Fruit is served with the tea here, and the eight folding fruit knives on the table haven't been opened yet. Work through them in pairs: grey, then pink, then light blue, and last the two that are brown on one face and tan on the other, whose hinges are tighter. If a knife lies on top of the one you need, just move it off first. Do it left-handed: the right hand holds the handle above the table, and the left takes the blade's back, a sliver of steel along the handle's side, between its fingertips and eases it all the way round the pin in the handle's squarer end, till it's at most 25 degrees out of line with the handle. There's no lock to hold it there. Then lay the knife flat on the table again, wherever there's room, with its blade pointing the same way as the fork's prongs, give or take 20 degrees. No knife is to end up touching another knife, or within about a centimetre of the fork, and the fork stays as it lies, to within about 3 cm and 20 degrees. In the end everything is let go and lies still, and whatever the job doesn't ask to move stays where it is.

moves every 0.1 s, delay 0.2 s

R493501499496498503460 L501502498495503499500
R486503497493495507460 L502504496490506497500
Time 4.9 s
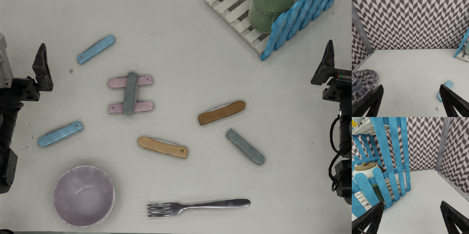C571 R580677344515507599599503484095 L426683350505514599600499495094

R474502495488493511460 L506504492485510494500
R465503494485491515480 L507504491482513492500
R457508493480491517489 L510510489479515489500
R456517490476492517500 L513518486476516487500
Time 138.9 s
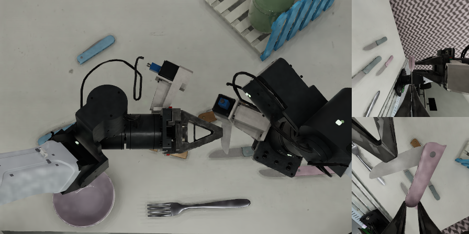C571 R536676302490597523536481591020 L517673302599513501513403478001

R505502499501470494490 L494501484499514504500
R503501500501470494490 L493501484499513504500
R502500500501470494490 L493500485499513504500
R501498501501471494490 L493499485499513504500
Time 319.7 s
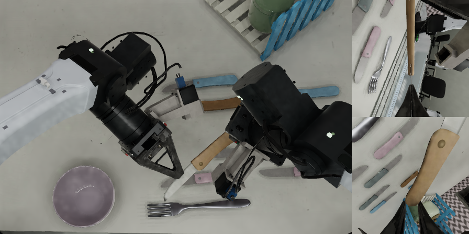C571 R524677307472589536419458541022 L500676286566548442530413462000

R502505497497499498490
R502505498498499498490 L500499500499500499520
R503505498498499498490 L500499500499500499520
R502504498498499498490 L500499500499499500515
R501504499
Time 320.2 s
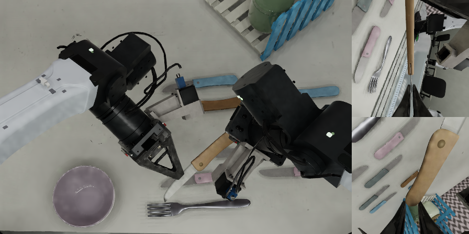C571 R524677307473590535418459541022 L500676286566548442529413460019

R501503499
R501503500
R500503500
R500503500
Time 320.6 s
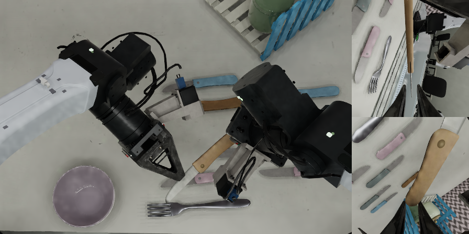C571 R524677306473590534418460541022 L500676286566548442528413460020

R500503500 L497496504
R500503500 L493493507
R500503500 L486489511
R500503500 L481486516
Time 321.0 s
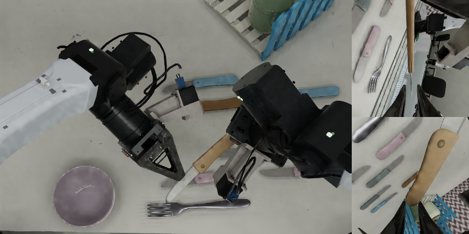C571 R524677306473590534418460541022 L499676286566548442530413462020

R497506501495503499490 L479486512503499500500
R495509503491507499490 L478486506506499501500
R489512505488513499490 L473480502511497502500
R485512506486517500490 L467471503516496501500
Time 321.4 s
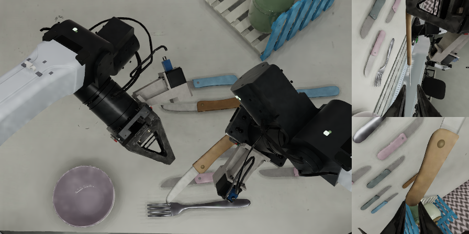C571 R524680307477592530418465544022 L494672292568549446531414460020

R488508504489515501490 L473475502514496500500
R486510502488516500490 L471477502513496502500
R484512501487518500490 L470479503513496504500
R479516504485521498490 L472481504513495504500
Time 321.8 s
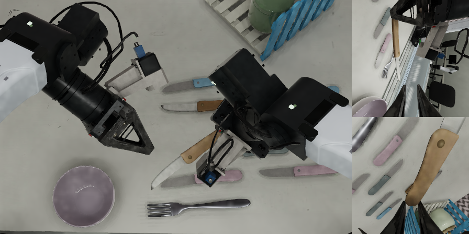C571 R521683309482595524424471558022 L487664294571555457533419451020

R478521504484522497490 L476480504514495503500
R479523503484523496490 L486486500510498502500
R480525502485524496490 L492493499505500502500
R482528501485524495490 L496497500503500501500
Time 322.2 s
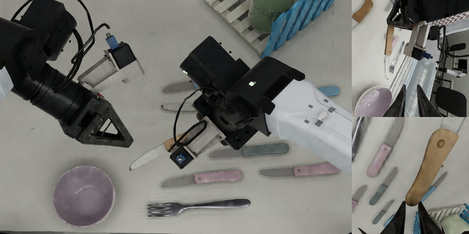C571 R514690314489598514435482574022 L480659296572562468538426444020

R484529499486524494490 L497498500
R490521497489518495490 L498497500
R493517495491516496490 L498497500
R495515494492514496490 L498497500
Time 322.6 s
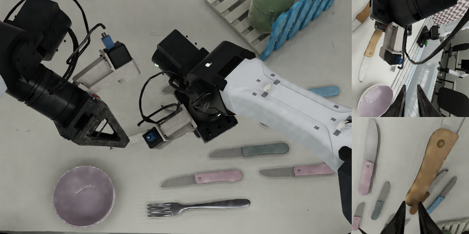C571 R508700316498600504452496588022 L479659296571563468539427444020

R495511495494511497490 L498497500
R497514494495507498490 L498497500
R499513493496504499490 L498497500
R499514493497503499490 L498497500
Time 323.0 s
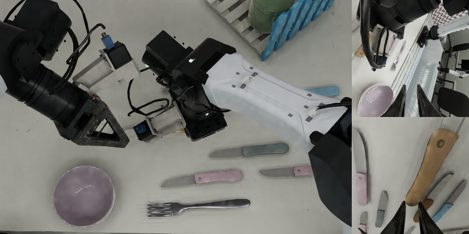C571 R507703317500600501460500592022 L479659296571563469539427444020

R500516493497502499490 L499498500
R501516493496502499490
R500515493497501499490
R500514494497501500490
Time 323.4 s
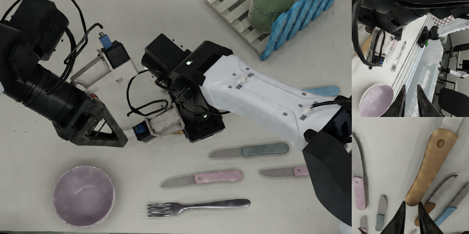C571 R507706316500600500461500592022 L479659296571563470539428443020

R500514494497501500490
R500513493497501499490
R500512494497501499490
R501510493497501499490
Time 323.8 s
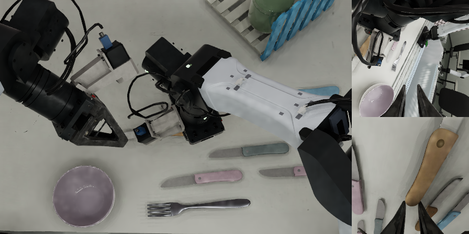C571 R507708316500600500461500592022 L479659296571563470539428442020

R501509493497501499490
R502508493497501499490
R501507493497501499490
R501507493497501499490
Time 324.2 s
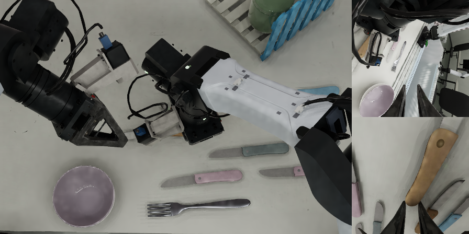C571 R507709317500600501461499592022 L479659296571563470539428442020

R502507493497501499490
R502507492497501499490
R502507492497501499490
R501506493497501499490
R501506493497501499490
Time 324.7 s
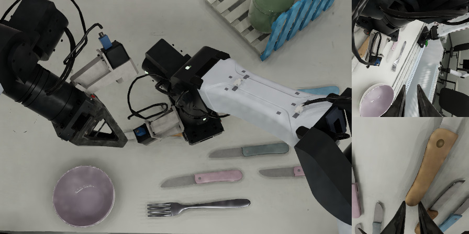C571 R507709316500600500461500592022 L479659296571563470539428442020

R501505493497501499490
R501505493497501499490
R501505493497501499490
R501506493497501499490
R501505493497501499490
R501505494497501499490
R501505494497501499490
R501505494497501499490
R501505494497501499490
R501504494497501499490
R501504495
R502502496
R502501497
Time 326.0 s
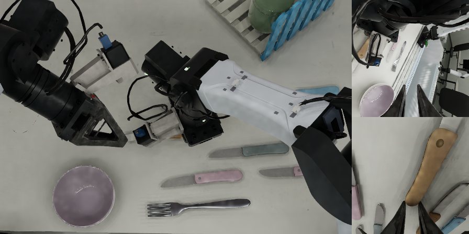C571 R507710316500600499462501592022 L479659296571563470539428442020

R502501497
R502501497
R502501497
R502501497
R502501497
R502501497
R502501497
R502501497
R502501498
R501501498
hold
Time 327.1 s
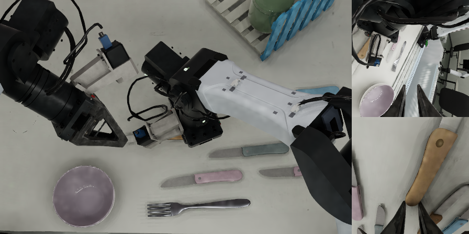C571 R507710315500600498462502592022 L479659296571563470539428442020

hold
R501500499500500500515
R501500500500500500515
R500499500500500500513
R500497501
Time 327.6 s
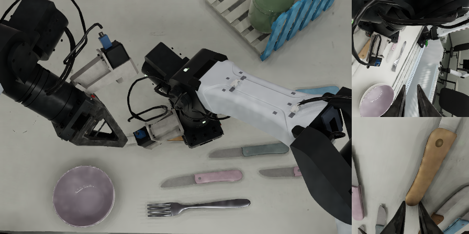C571 R507711315501600497462503592035 L479659296571563470539428442020

R500491501
R500485501
R499472502
R497458504
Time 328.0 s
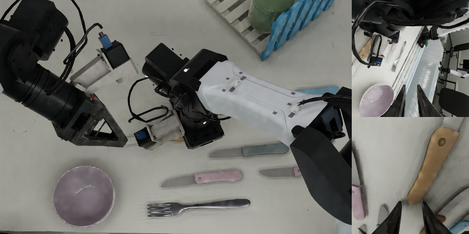C571 R508710314502600496462504592035 L479659296571563470539428442020

R496446504502500502500
R498438503502500502500
R500439500502500502500
R503442498
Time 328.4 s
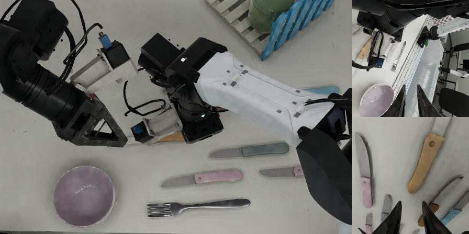C571 R506701315502600496462505592035 L479659296571563470539428442020

R505459496
R505473496
R504482497
R501484500503500502500
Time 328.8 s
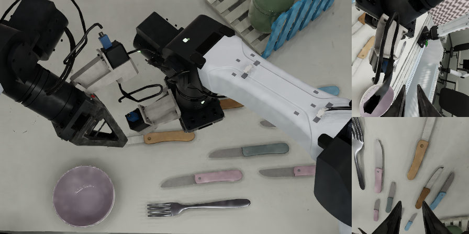C571 R507690315503600495462505592035 L479659296571563470539428442020

R499484502503500503500
R498484502504500503500
R498484502504500504500
R498484503504500504500
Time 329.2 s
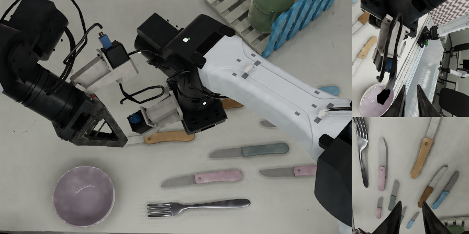C571 R507690314504600494462507592035 L479659296571563470539428442020

R498484503504500504500
R498484503504500504500
R498484503504500504500
R498484503504500504500
R498484503504500504500
R499486503504500503500
R499490503503500502500
R499495503
R499499502
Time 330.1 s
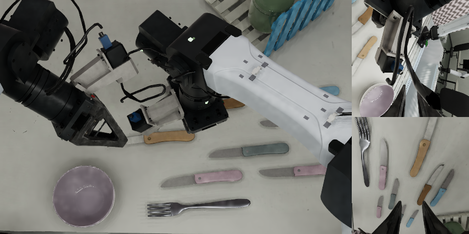C571 R507687315501600497462503593035 L479659296571563470539428442020

R499499502
R500499502
R500499502
R500500502
R499499502
R500499502
R500499502
R500500502
R499499502
R500499502
R500500502
R500500502
R500500502
R500500502
R500500502
R500500502
R500499502
R500500502
hold
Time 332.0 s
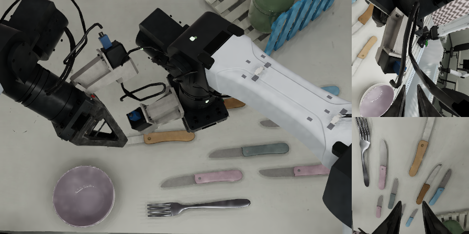C571 R507686315500600498462502593035 L479659296571563470539428442020

done
